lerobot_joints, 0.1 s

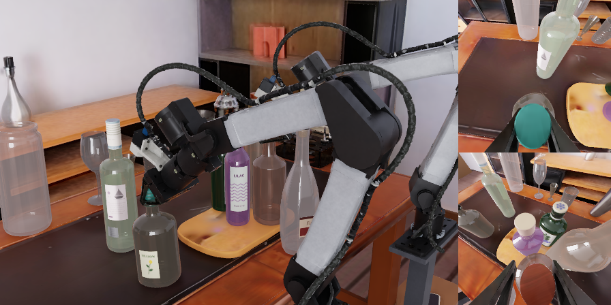R joints 27 73 58 -22 -2 0, 344 -50 231, 70 39 -60, 48 -88 -2, 54. L joints 8 73 50 -20 1 1, 368 281 177, 73 9 -68, 13 -99 0, 34. Camera -349 820 594, 64 -69 -34, -73 -68 -1
{"right_j1.pos": 26.8, "right_j2.pos": 72.9, "right_j3.pos": 57.7, "right_j4.pos": -21.6, "right_j5.pos": -2.1, "right_j6.pos": -0.1, "right_grip.pos": 58, "left_j1.pos": 8.3, "left_j2.pos": 73.1, "left_j3.pos": 50.3, "left_j4.pos": -19.8, "left_j5.pos": 0.5, "left_j6.pos": 0.5, "left_grip.pos": 36}

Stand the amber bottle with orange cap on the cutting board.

{"right_j1.pos": 26.4, "right_j2.pos": 70.1, "right_j3.pos": 56.8, "right_j4.pos": -28.8, "right_j5.pos": -2.7, "right_j6.pos": -0.6, "right_grip.pos": 58, "left_j1.pos": 8.4, "left_j2.pos": 71.7, "left_j3.pos": 60.1, "left_j4.pos": -29.5, "left_j5.pos": 0.6, "left_j6.pos": 0.7, "left_grip.pos": 0}
